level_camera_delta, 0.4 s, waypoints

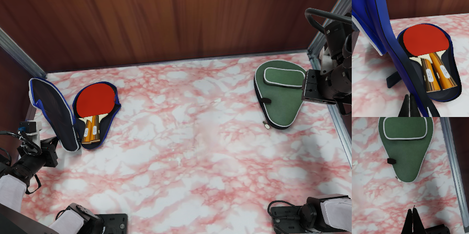R 303 499 291, 9 94 32, 97 -1 -24, 0. L -445 622 241, 8 55 83, 100 0 -10, 0. Camera 729, -8 89 44, 100 9 0

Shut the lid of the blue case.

R500500500500500500500 L548517507481495497500
